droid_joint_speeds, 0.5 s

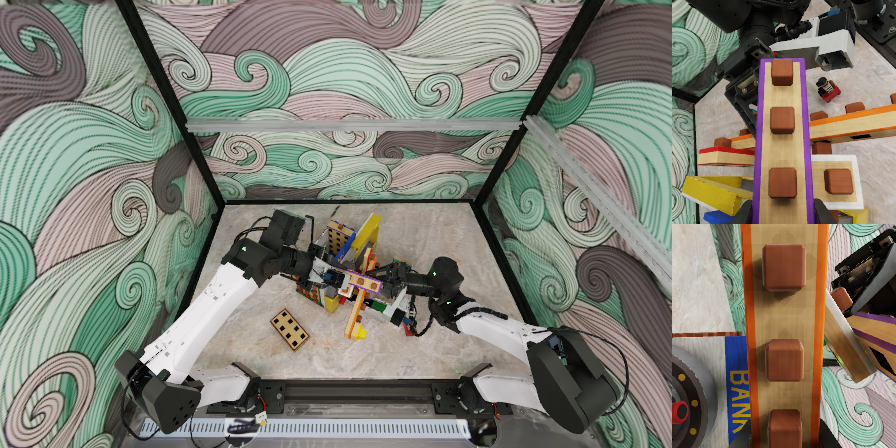R joints 27 74 29 45 -54 -88, 237 -28 238, 15 99 0, 3 0 100, 31. L joints -31 73 78 -55 40 80, 215 50 299, 9 -81 -58, -78 31 -55, 31. Camera -116 52 876, 65 1 -76, 0 -100 -1

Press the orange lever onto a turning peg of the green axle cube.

[0.00, 0.00, 0.00, 0.00, 0.00, 0.00, 1.00, 0.00, 0.00, 0.00, 0.00, 0.00, 0.00, 1.00]
